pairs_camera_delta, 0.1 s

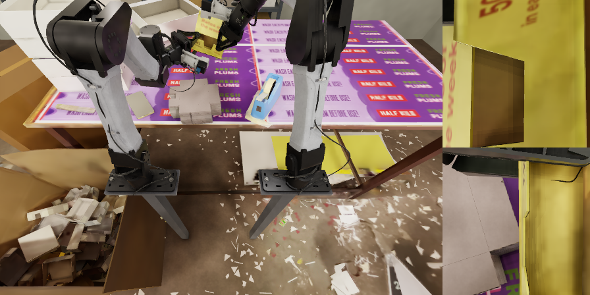R -4 -349 652, -56 34 76, 19 -83 52, 31. L -87 -379 680, 66 -63 41, -18 39 90, 43. Camera 557, 1 -57 -82

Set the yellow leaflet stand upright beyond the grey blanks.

R: position x=-6 y=+2 z=-2 rotation rx=+1.8 ry=+0.2 rz=+0.5 grip=-1 | L: position x=+0 y=+0 z=+0 grip=-5
